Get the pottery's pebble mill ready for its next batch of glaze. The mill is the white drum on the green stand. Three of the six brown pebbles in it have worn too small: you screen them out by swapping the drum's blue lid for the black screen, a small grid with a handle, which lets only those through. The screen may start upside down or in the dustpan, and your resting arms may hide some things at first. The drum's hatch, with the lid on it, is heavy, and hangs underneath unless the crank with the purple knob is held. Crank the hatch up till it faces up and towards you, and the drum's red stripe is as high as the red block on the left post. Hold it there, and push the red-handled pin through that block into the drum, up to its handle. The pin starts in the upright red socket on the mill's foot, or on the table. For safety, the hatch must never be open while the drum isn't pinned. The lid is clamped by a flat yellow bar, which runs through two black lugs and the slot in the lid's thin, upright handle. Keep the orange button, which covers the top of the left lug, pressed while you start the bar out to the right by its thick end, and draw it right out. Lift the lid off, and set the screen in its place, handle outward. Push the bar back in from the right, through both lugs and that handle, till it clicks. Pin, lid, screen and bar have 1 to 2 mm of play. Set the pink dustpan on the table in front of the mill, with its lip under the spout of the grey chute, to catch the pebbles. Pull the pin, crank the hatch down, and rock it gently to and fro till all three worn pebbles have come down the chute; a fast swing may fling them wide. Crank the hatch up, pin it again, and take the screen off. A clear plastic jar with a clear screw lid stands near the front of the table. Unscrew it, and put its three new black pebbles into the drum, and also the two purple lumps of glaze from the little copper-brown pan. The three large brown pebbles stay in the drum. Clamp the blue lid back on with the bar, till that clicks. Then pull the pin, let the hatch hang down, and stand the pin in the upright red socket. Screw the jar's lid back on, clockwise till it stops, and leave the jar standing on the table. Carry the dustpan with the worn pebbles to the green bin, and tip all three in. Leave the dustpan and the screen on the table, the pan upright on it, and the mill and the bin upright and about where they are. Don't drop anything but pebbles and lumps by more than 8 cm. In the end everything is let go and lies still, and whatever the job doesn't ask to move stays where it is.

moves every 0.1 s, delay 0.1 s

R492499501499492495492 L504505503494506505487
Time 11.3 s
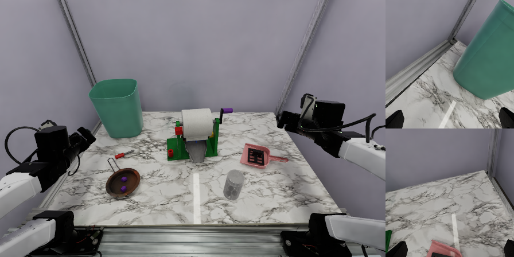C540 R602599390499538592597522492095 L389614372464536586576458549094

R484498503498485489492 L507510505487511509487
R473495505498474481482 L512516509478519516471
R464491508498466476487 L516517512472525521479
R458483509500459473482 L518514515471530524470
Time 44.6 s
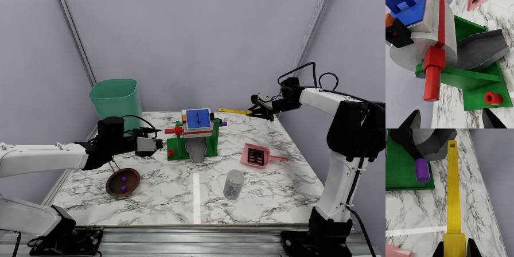C540 R570612415424555535515462591020 L475617374574529560508586449060

R500580537470526509490 L508482505512504496500
R498580535471525509490 L507487503507503497500
R495566527478519508490 L505493502504502498500
R494553520485514507490 L505496501503502499500
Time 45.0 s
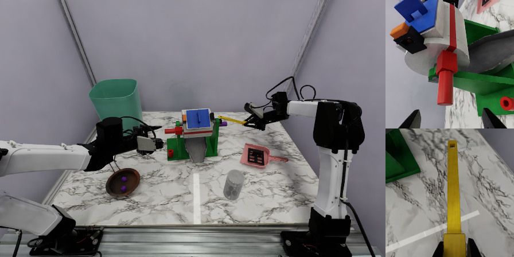C540 R572636425431561538540489591020 L475613376576521561510590458060

R493536513493508505490 L504498501
R492528509497504505490 L503500501
R492526503497501504490 L502500501
R491527500497500504490
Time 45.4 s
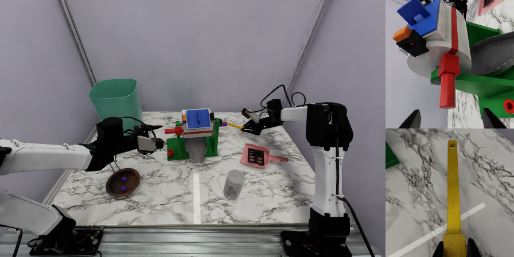C540 R573646430433563540549496587020 L476613376577519561510591460060

R491526498496499504490
R491524498496499504490
R491519499497499503490
R491515498497499503490
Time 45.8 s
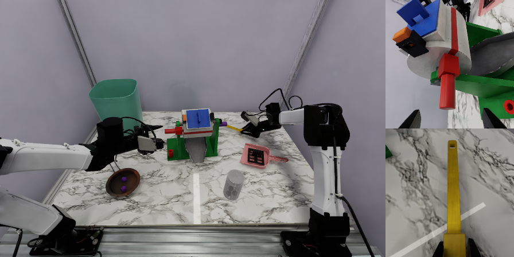C540 R573651430434563541550496587020 L476613376577519561510591460060

R491512497496499503490
R490511496496499504490
R490511496496499504490
R490511496496498504490
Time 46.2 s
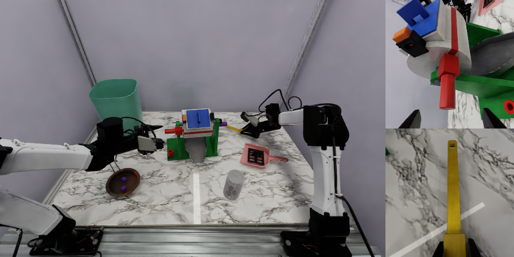C540 R573652431434562541550496586020 L476613376577519561510591460060

R491510496496498503490
R493507496497498503490
R496500498498499503490
R497500498
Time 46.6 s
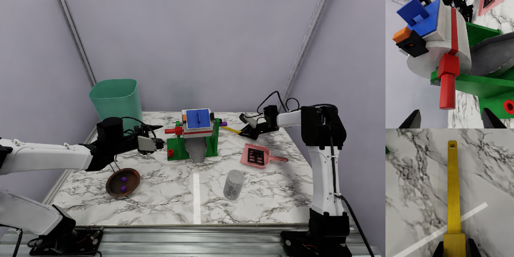C540 R571655430433562540550498587020 L476613376577519561510591460060

R498501498
hold
hold
hold
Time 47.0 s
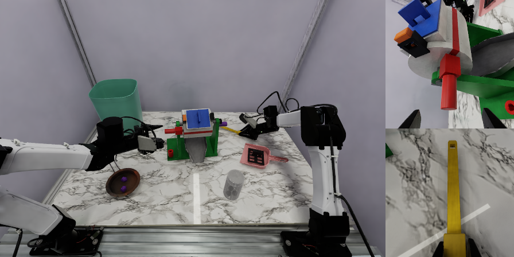C540 R570655430431561539549500587020 L477612376577518561510591460060

hold
R500500500500500499509
hold
hold
hold
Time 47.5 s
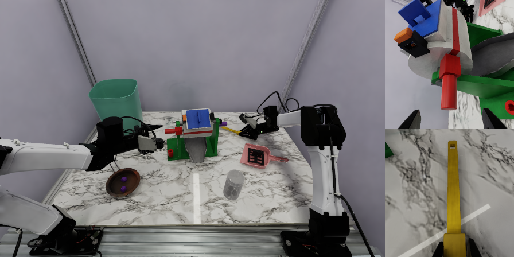C540 R570655430431561539549500587020 L477612376577518561510591460060

hold
hold
R501500500500500499515
R501500500500500499515
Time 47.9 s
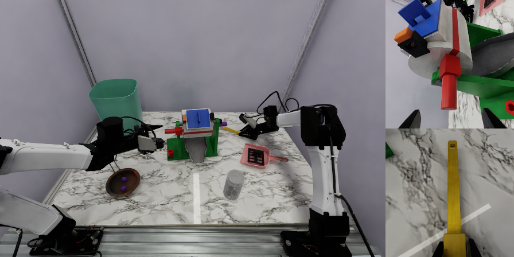C540 R570655429431561538549501587022 L476612376577518561510591460060

R501500501501500500511
R502497503
R502498503
R502498503
R502498503502500500518
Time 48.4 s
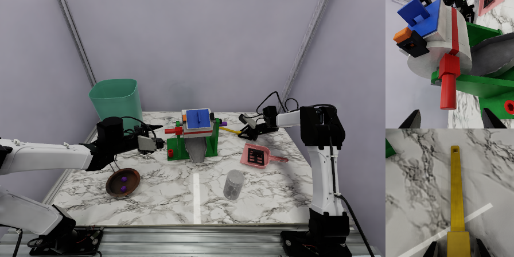C540 R570655429431562537549502587034 L476613376577519561510591460060

R502498503502500500518
R502498503502500500511
R502498503
R502498502
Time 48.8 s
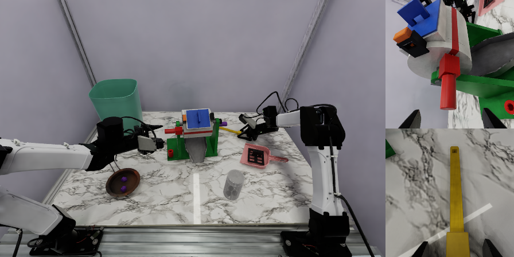C540 R570655429431562537549501587052 L476613376577519561510591460060

R502499501
hold
hold
R502493499
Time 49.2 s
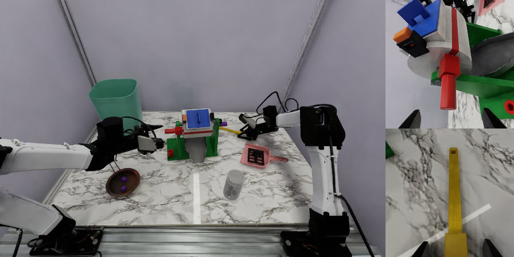C540 R570655429431561538549501587052 L476613376577519561510591460060

R503487498
R505477496
R508467495
R509450491499502499500
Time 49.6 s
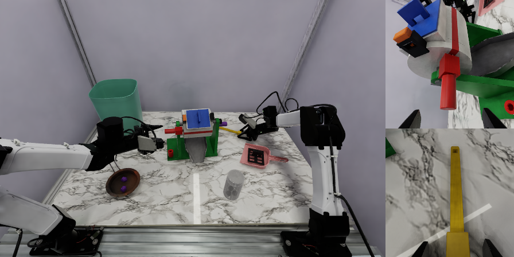C540 R570655429431562537548501588052 L476613376577519561510591460060

R509433487499503498500
R500417474497508495495
R492412462494512492495
R487416451490516490492
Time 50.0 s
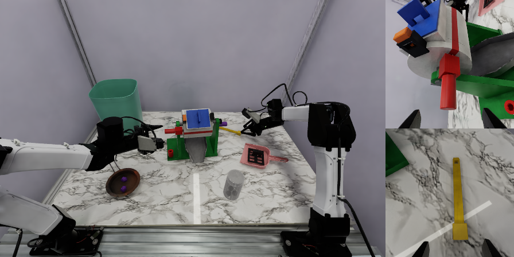C540 R572641426434564539551501586049 L476613376577519561510591460060

R479428440484518489495
R479442435481521489493
R485451435480524489500
R490447438484526490500
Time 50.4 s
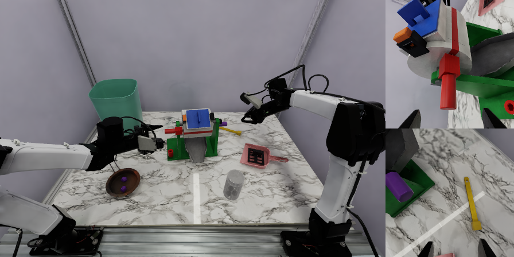C540 R563615412445572542560500580041 L476613376577519561510591460060

R492437441489527491500
R493432442494528492500
R493431441496529493500
R485441444498531494500
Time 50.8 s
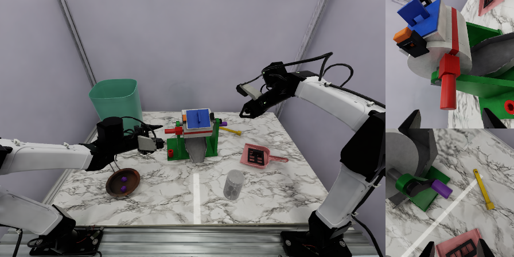C540 R556597396458579545574500568040 L476613376577519561510591460060

R477450448500533495500
R462472461503534497500
R453489474505535499500
R447506490508535502500
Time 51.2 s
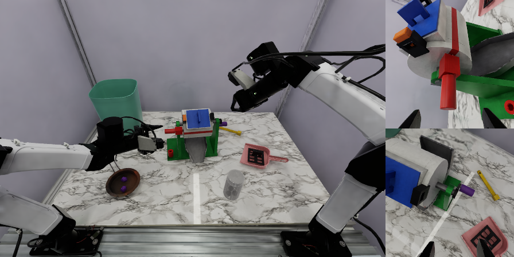C540 R540580380468578555585497553040 L476613376577519561510591460060

R443515500510535503500
R449510504512532506500
R452497506516529510500
R467489507516525510500
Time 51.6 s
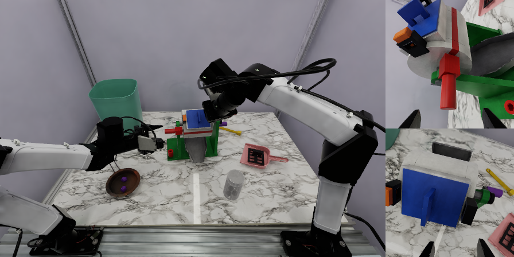C540 R518587376481576563594495534040 L476613376577519561510591460060

R477487507515521509500
R491487507511516507500
R501489506508512504500
R506489505507509503500
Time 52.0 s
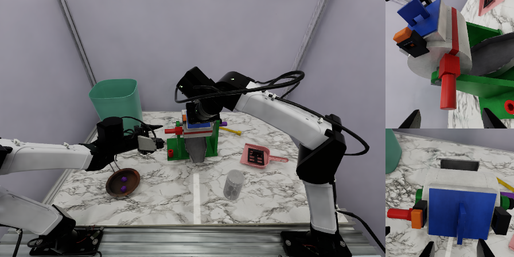C540 R508587376485569571598499521040 L476613376577519561510591460060

R507489504506508502500
R506491503505507501500
R506492503505506501500
R505493502504504500500
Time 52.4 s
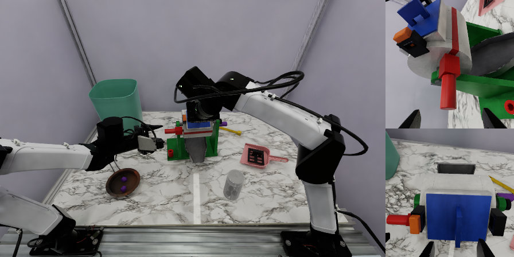C540 R509586377487566574599501516040 L476613376577519561510591460060

R503497500502503499500
R502498499
hold
R501502499
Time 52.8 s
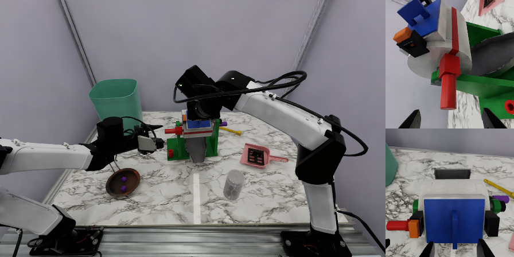C540 R509584377489564576599501513040 L476613376577519561510591460060

R501504500
R500503500
R500502500
hold
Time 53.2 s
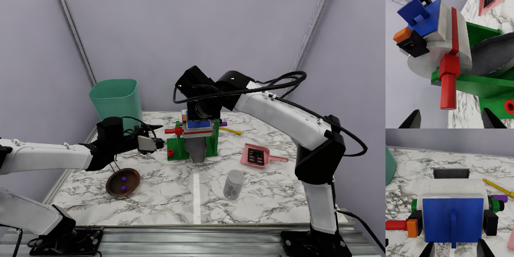C540 R509584377490564576599500513040 L476613376577519561510591460060

hold
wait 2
R500507502
R500515504
R500521506500500500500
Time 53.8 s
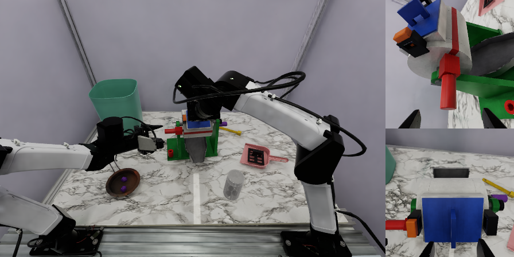C540 R509586377491565576599499513040 L476613376577519561510591460060

R501517508
R500503510503500504500
R501495512504500505500
R502493514503500505500
